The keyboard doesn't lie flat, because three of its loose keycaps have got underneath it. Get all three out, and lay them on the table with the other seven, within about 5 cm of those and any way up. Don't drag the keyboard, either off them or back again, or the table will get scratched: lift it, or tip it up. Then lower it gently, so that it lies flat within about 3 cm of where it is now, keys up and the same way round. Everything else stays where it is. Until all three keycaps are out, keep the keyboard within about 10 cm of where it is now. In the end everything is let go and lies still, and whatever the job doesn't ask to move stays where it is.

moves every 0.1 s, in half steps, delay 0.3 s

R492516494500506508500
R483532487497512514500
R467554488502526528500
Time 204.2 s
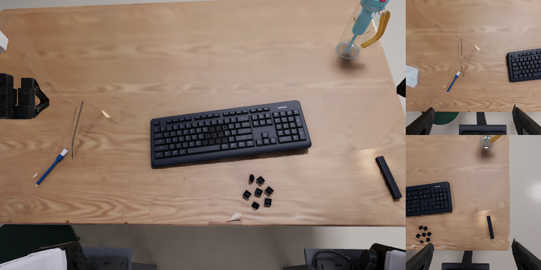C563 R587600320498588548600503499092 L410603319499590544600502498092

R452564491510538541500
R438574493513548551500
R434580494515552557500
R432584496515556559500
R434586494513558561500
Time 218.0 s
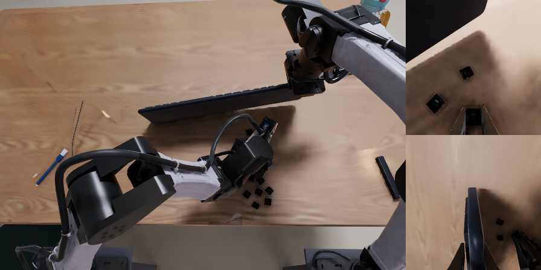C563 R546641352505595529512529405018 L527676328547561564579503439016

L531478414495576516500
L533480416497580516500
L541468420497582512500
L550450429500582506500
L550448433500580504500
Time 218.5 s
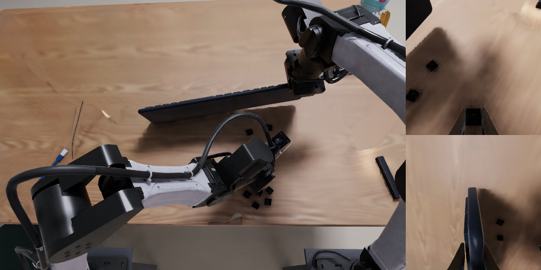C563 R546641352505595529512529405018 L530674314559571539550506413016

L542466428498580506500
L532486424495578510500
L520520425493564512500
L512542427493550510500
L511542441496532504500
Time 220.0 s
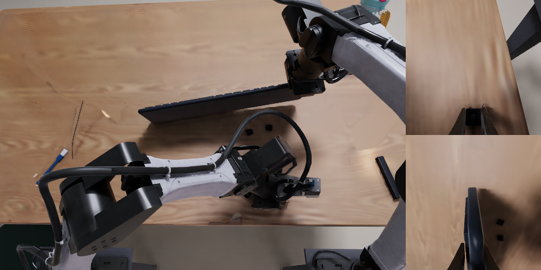C563 R546641352505595529512529405018 L540677294559580491483501401016

L496506496
L496504498
hold
hold
L498502500500500502522
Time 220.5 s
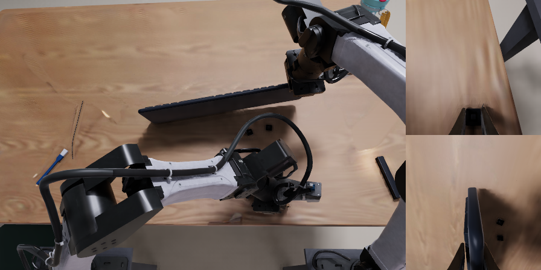C563 R546641352505595529512529405018 L540678292558580489482500402016

L496502498500500502522
L500484498498498496512
L504464496497498490500
L502446508497478482500
L501428522499458474500
L498426542503438474500
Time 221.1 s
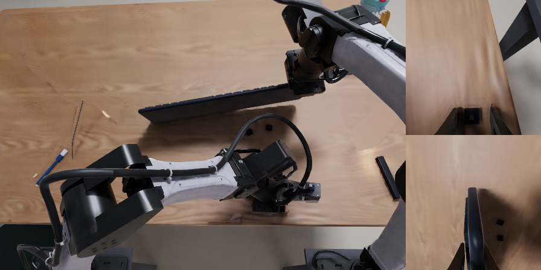C563 R546641352505595530512529405018 L540678291558581488481499402037

L497432558507424478500
L488452567509416484500
L482464573509412486500
L478464579511410487500
L477458583511408483500
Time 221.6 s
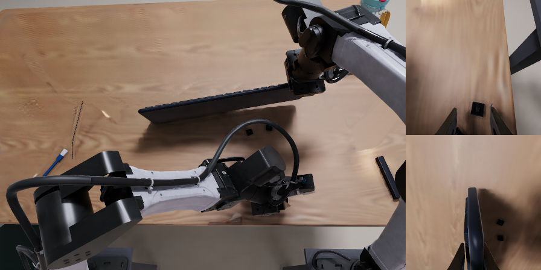C563 R546641352505595530512529405018 L538673295568573509511502401037

L479452583513406481500
L475450583513406479500
L475452583515406479500
L477456585515404477500
L479460585515404477500
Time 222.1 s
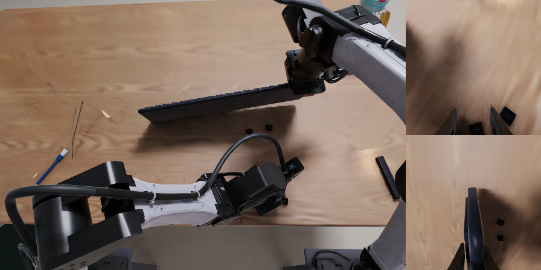C563 R546641352505595530512529405018 L533673304556570544556506418037

L475466581515404477500
L475466581515406475500
L478462579520406471500
L475466581520408473500
L469472582521408475500
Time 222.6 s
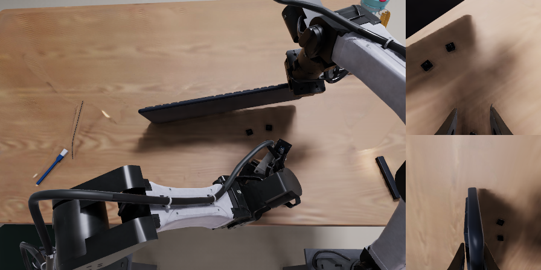C563 R546641352505595530512529405018 L528673315528566570590508457037

L465484590521420479500
L464492600523430479500
L466496598521450483500
L477494587519468485500
L489484559517482489500
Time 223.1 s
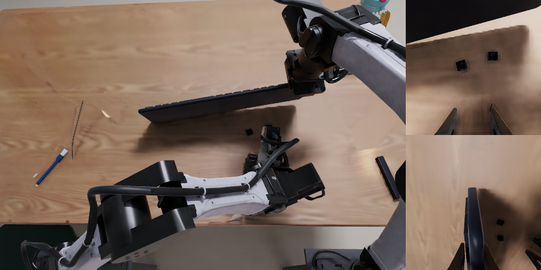C563 R546641352505595530512529405018 L523676325493563577600509502037

L496480540512488493500
L496480528512492495500
L497480526510492495500
L495480526510492495500
L493480526510492497500
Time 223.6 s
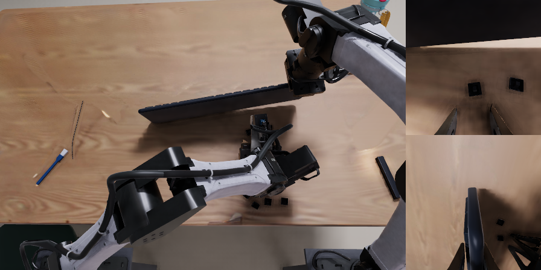C563 R546641352505595530512529405018 L520678333487561578599505513037

L495482524510492497500
L499484518508494496500
L501488510506496496500
L502494504
hold
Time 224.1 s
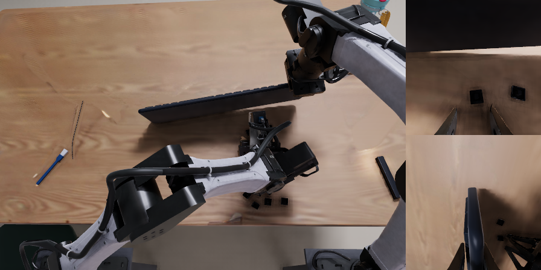C563 R546641352505595530512529405018 L519676336485558580599503516037

hold
hold
hold
hold
L499510510498500502495
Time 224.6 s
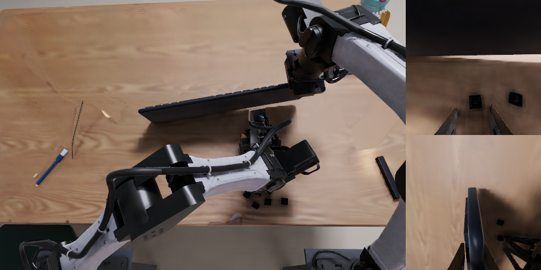C563 R546641352505595530512529405018 L519675336485557581599502517037

L497518524498500502495
L497520526498502502490
L495518522498502502490
L500510508496504504490
L502508498496506504490
L506506496496506504490
L506506496496506502491
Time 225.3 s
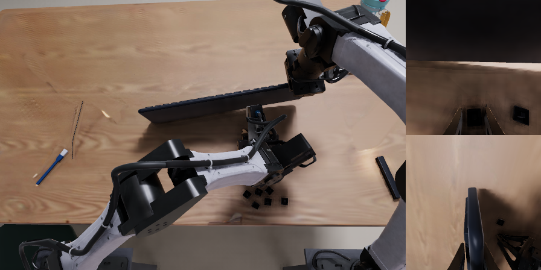C563 R546641352505595530512529405018 L519677341484556582598500519022

L505492482496504502492
L506478466496504504495
L512462437492516506495
L523446411488528505505
L536444398482548507500
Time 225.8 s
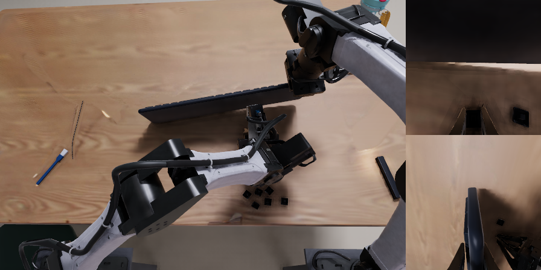C563 R546641352505595530512529405018 L518677341484556581598501519016

L546448402478562507500
L547466415475572509500
L547482418473578513500
L549490417471584514500
L553490413471588512500
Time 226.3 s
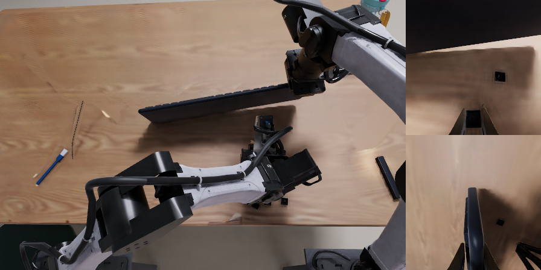C563 R546641352505595530512529405018 L524671327502562579600503495016

L557492407473588511500
L558496403473588509500
L549514407478574507500
L541526410482560505500
L532528424488542501500
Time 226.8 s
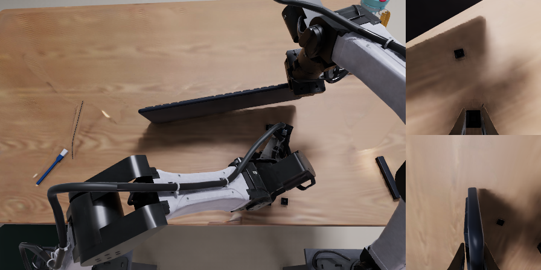C563 R546641352505595530512529405018 L532672317529574560587505452016

L524534437492528502500
L511534453494518504500
L498532462494514506500
L496524466496512506500
L496516470496512506500
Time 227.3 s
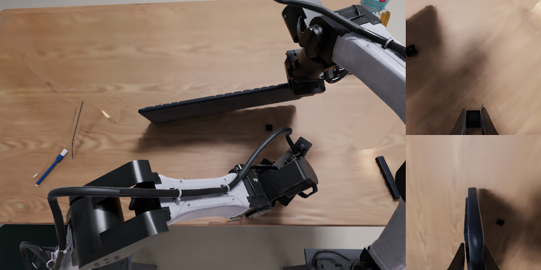C563 R546641352505595530512529405018 L540675309542577549576501434016

L498516470496512506500
L498516470496512504500
L497512474496510504500
L499506484498506502500
L497506488
